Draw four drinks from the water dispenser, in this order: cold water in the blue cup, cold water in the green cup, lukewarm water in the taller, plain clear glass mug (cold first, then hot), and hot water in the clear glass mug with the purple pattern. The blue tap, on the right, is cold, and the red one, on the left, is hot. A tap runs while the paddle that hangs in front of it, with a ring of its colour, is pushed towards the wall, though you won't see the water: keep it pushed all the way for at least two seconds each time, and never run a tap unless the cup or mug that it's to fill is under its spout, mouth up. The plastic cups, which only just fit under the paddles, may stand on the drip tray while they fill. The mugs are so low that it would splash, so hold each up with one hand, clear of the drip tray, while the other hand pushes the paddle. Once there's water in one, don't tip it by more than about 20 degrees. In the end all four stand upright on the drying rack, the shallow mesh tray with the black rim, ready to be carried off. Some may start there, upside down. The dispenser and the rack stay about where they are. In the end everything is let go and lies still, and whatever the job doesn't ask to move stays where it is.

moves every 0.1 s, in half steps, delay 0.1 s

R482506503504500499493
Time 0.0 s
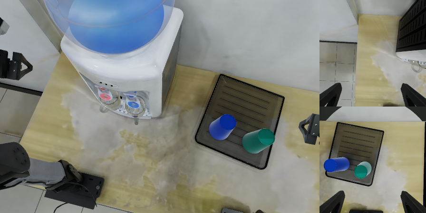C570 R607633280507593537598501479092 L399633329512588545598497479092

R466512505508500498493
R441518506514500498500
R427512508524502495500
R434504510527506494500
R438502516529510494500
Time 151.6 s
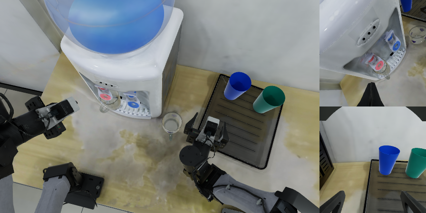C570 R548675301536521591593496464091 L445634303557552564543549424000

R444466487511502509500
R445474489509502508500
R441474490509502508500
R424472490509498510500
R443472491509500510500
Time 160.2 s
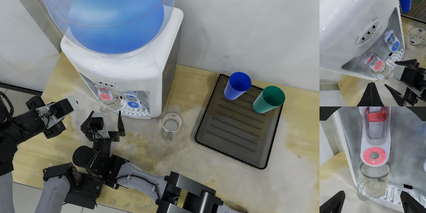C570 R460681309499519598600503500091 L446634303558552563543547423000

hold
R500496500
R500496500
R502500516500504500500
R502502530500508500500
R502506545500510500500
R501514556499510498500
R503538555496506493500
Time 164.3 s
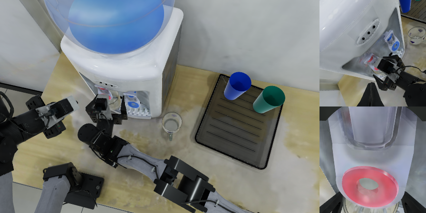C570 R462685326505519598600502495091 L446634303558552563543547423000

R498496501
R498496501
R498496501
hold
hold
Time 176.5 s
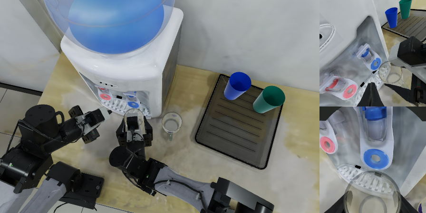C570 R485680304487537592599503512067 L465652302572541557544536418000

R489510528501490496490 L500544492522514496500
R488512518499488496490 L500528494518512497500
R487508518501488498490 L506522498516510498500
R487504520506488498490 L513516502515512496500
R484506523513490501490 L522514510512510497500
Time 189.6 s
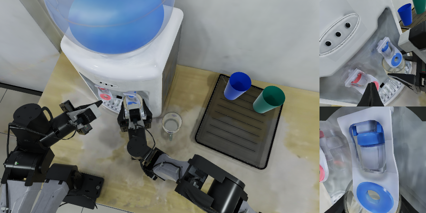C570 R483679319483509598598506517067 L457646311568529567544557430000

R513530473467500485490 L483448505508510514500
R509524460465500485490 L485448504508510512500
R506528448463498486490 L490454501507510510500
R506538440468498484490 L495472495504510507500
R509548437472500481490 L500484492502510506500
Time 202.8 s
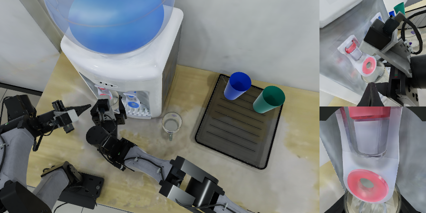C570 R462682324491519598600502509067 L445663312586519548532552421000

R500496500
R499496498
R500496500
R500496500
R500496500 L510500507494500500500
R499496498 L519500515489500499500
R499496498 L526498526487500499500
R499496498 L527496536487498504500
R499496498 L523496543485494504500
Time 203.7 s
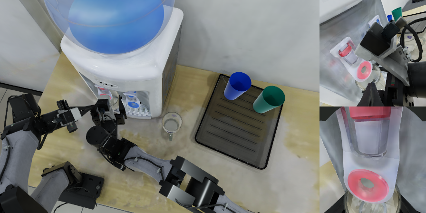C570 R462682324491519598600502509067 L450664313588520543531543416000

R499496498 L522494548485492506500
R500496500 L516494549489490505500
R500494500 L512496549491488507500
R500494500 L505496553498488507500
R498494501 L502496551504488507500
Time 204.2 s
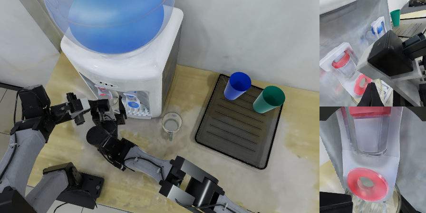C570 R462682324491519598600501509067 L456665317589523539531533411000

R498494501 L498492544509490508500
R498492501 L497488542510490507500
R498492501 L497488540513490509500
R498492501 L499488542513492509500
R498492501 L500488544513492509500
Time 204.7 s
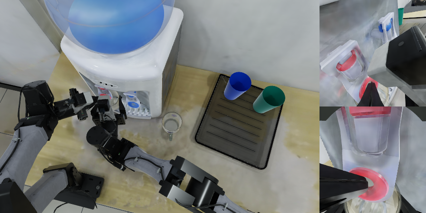C570 R462682324491519598600501509067 L456665320588524540532532411000

R498492501 L500486546515492508500
R498492501 L497484542515492508500
R498494501 L494480539515490508500
R498492501 L493480535515490510500
R498494501 L493480535515490510500
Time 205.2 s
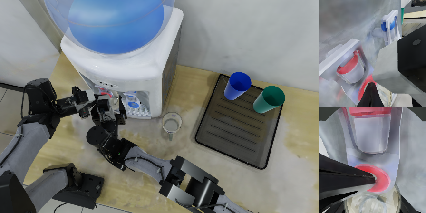C570 R462682324491519598600501509067 L457666322589524539532531410000

R498494501 L493480535517490510500
R498494501 L493480535517490510500
R498494501 L493480533517492510500
R498494501 L493482533515492510500
R498494501 L493482533515492510500
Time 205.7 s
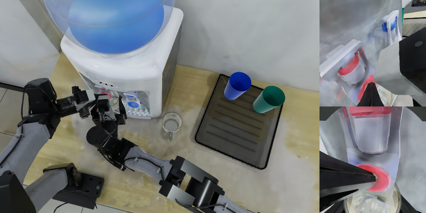C570 R462682324491519598600501509067 L457666322589524540532531410000

R498494501 L493482533515492510500
R498494501 L493480533517492510500
R498494501 L493480533517492510500
R500494500 L492480531515492510500
R498494501 L492480529515492508500
R498494501 L492480529515492508500
R500494500 L492480529515492508500
R498494501 L492480529515492508500
R498494501 L492480529515492508500
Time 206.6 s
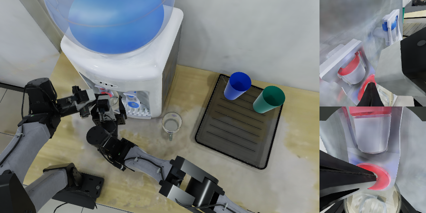C570 R462682324491519598600501509067 L457666323588524540532532411000

R498494501 L493482527515492508500
R498494501 L494484523512494507500
R498494501 L493482521512494507500
R500494500 L493482521512494507500
R500496500 L493482521512494507500
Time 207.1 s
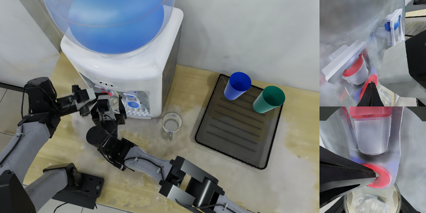C570 R462682324491519598600502509067 L457666323588524541532532411000

L493482521512494507500
L495482520512494507500
L493482521514494506500
L493482521514494506500
L493482521514494506500
L495482520514496506500
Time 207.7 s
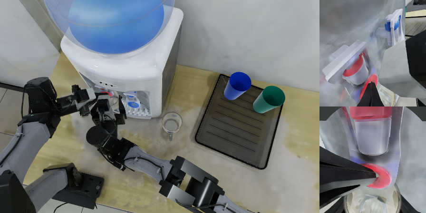C570 R462682324491519598600502509067 L457666323588524541532532411000

L495482520514496506500
L493482521514496506500
L493482521514496506500
L493482521514496506500
L493482521514496506500
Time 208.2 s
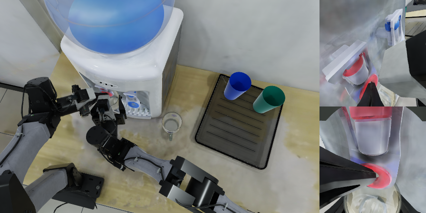C570 R462682324491519598600502509067 L457666323588524541532532411000

L495482520514496506500
L493482521514496506500
L493482521514496506500
L495482520514496506500
L495482520514496506500
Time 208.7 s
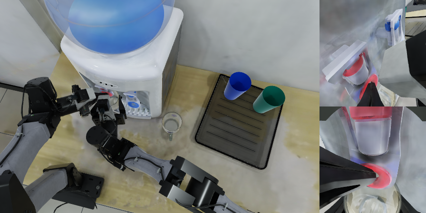C570 R462682324491519598600502509067 L457666323588524541532532411000

L493482521514496506500
L493482521514496506500
L495482520514496506500
L495482520514496506500
L493482521514496506500
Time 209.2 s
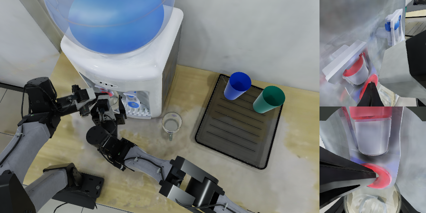C570 R462682324491519598600502509067 L457666323588524541532532411000

L493482521514496506500
L495482520514496506500
L493482521514496506500
L493482521514496506500
L495482520514496506500
L495482520514496506500
L493482521514496506500
L493482521514496506500
L495482520514496506500
L493482521514496506500
L493482521514496506500
R497504488496500499490 L495482520514496506500
R494510479489500499490 L493482521514496506500
R491512469481500497490 L489482505514496506500
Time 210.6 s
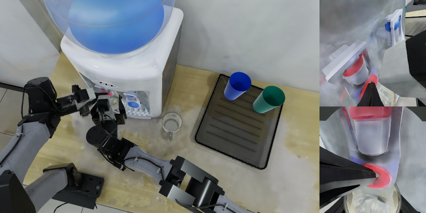C570 R462683324491520598600502509067 L457666323588524541532532411000

R488510458476500496490 L483484490512496507500
R485502446479498498490 L468484469517496508500
R486498442483498499490 L459488449516496506500
R491502438489500499490 L448492436523500506500
R497506438493502498490 L451496422528506503500
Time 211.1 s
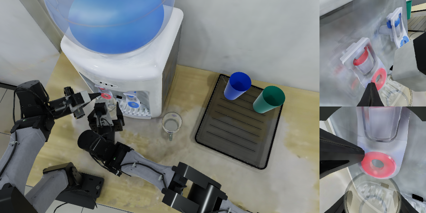C570 R459683315489531595599503511067 L449663321582526551536545418000

R504508434499504496490 L478466436521502500500
R513512430505508495490 L509432450515496496500
R518510447507510494490 L528430461509498493500
R540488457508514498490 L524434474499492490500
R563464466509518502490 L512444490491486490500
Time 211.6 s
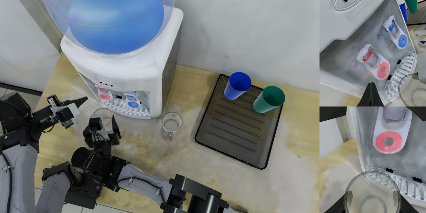C570 R457685305486532594599501514067 L445654315578522558536560429000

R586442474509524502490 L505452496491484492500
R589428477510524506490 L503456495495484495500
R589430477509524504490 L503466495495486495500
R570460482506520498490 L503482495492492494500
R572476482505520495490 L503488495495494495500
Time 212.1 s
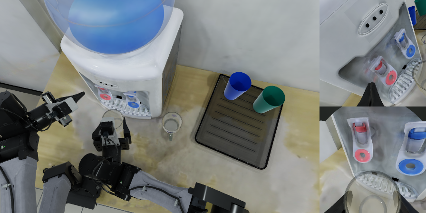C570 R469673300492529596600505507067 L445645315573522565544559432000

R580486481503520489490 L503492495495496495500
R595484477500522485490 L504490493497496497500
R578482482502520487490 L506488492
R584476487503522489490 L508492491
R593484490502522487490 L506496492
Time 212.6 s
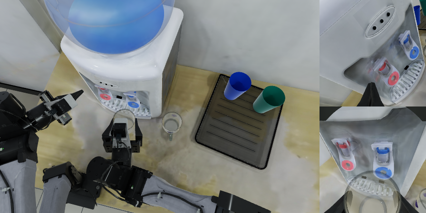C570 R480664297498527596600508500067 L445643316570523568547557433000

R607488490501524483490 L506498492
R587494492502520485490 L506496492
R594494502502522485490 L506496492
R602498507502524485490 L506496492
R615500509501526483490 L506496492
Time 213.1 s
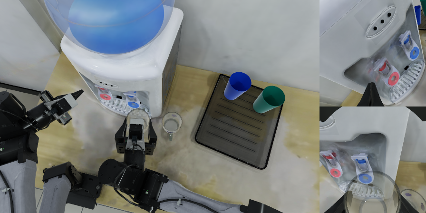C570 R493659295503527596600507494067 L445643316570523568547557433000

R593502507501524483490 L506496490
R594504509502524485490 L506496492
R596510510502522485490 L506498492
R612516514501524483490 L506500492
R591510514502522485490 L506500492
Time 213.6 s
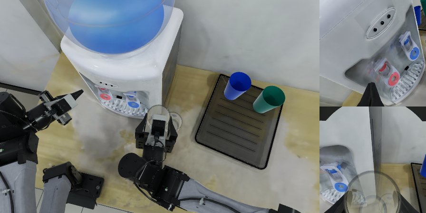C570 R510657298513526596599506485067 L445643315570522568547557433000

R583506516503520489490 L507500494
R584510518503518489490 L505502495
R599520520502520487490 L505502495
R580518517502518487490 L505502495
R572520519501514489490 L505500495
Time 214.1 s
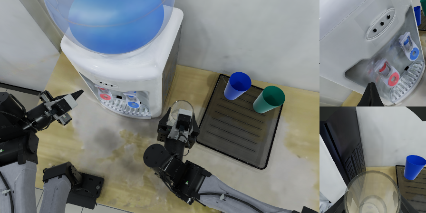C570 R526657302524524594597505475067 L445643315570522568547557433000

R572524521501512489490 L505502495
R586532524499514490490 L505502495
R568526520500512492490 L505500495
R560528520500510494490 L505502495
R560534522500508494490 L505502495
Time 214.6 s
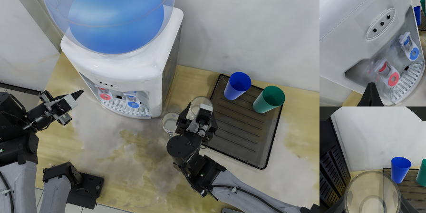C570 R539660306531522592594504467067 L445643315570522568547557433000

R576544526500510492490 L505500495
R562536520498510492490 L505502495
R556538522498508494490 L505502495
R555544524498506494490 L505502495
R561556524496506493490 L505502495
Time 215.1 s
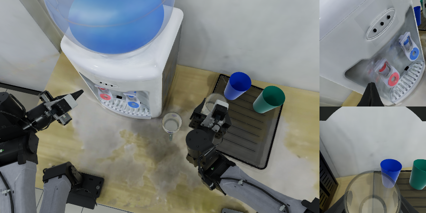C570 R551663310537520591592505461067 L445643315570522568547557433000

R571568530495510489490 L505502495
R566572529493508490490 L505502495
R541558522493504491490 L505502495
R535556515496502493490 L505502495
R532560516496500495490 L505502495
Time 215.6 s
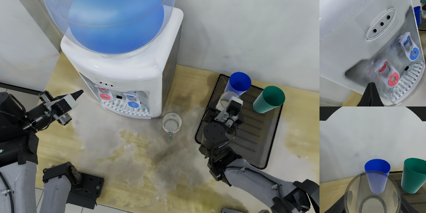C570 R565670315545519587588505453067 L445643315570522568547557433000

R526580511494500493490 L505502495
R523586506491502492490 L503504495
R510570499494500493490 L503504495
R506558498 L503504495
R505550496 L503504495
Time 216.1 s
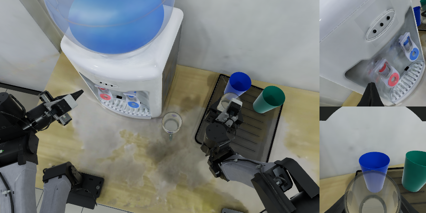C570 R567679317545520587588504453067 L445642315570522568547558433000

R507550496496500495490 L503504495
R509550493494500493490 L503504495
R510550491492500494490 L503502497
R510550491492500494490 L503502497
R510546491492500494490
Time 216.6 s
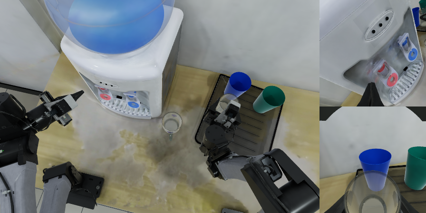C570 R567683317545518588588506454067 L445643315570522568547557432000

R510550491491500492490
R510550491490500493490
R510550491490500493490
R510546491490500493490
R510540491490502493490
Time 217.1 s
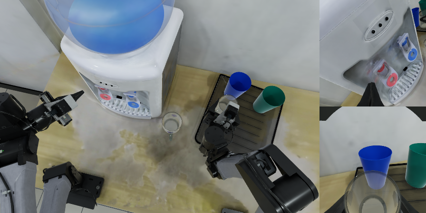C570 R567685318545518588588506454067 L446643315570522567547557432000

R510540491490502493490
R510538491490502493490
R510538491490500493490
R510538491490500493490
R510538491490500493490
R510538491490502493490
R510540491490502493490
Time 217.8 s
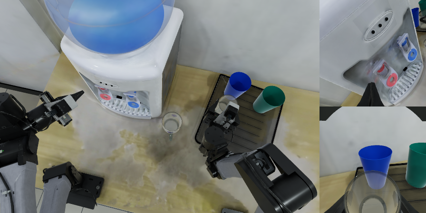C570 R567685318545518588588506454067 L446643315571522567547557432000

R510540491490502493490
R510540491490500493490
R510538491490500493490
R510538491490500493490
R510538491490502493490
R510538491490502493490
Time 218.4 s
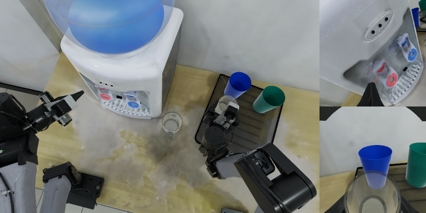C570 R567685318545517588588506454067 L446643315571522567547557432000

R510538491490502493490
R510538491490500493490
R510538491490500493490
R510534491490500493490
R508526491492500494490
R508524491492500494490
R508524491492500494490
R506526492492500494490
R507524494492500494490
R506524492492500494490
R506528492492500494490
R507532494492500494490
R508534491492500494490
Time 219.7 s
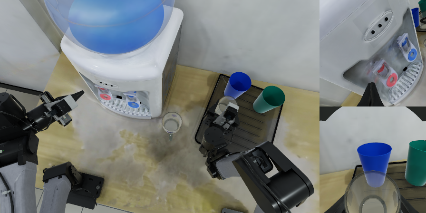C570 R568687317545518587588505454067 L446643315571522567547557432000

R506536492492500494490
R506536492490500494490
R506536492490500493490
R508536491488500493490
R508536491488500493490
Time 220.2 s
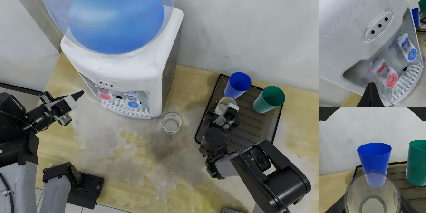C570 R568687317545517588588506454067 L446643315571522567547557432000

R508536491488500493490
R508536491488500493490
R508536491488500493490
R508536491488500493490
R508536491488500493490
R506536492488500493490
R506534492487500491490
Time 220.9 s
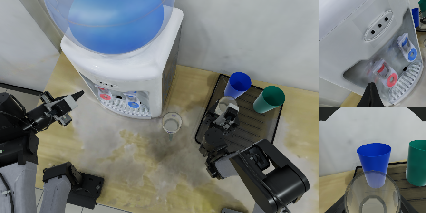C570 R568687318545516588588508454067 L446643315571522567547556432000

R500500500500500500490
hold
hold
hold
R500502500500500500526
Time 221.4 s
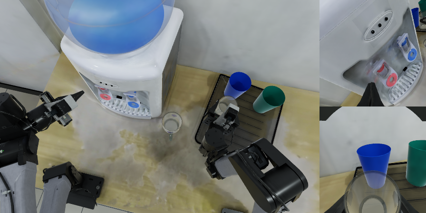C570 R568687318545515588588508454067 L446643315571522567547556432000

R500502500500500500526
R500502500500500500519
hold
hold
hold
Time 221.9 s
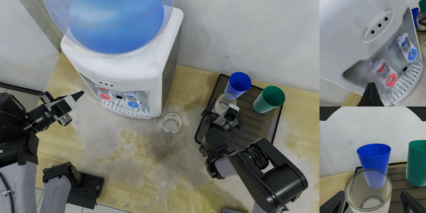C570 R568687318545516588588508454091 L446643315571522567547556432000

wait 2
R492496486
R482492472
R472488454
R465478443
R459466430503502503500
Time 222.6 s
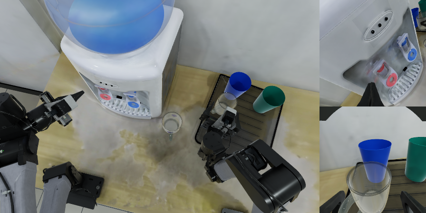C570 R564689313543517589590505456091 L446643315571522567547556432000

R462458424505506505500
R476468436503508503500
R474478437498504501500
R469486434495498497500
R454482426495492497500
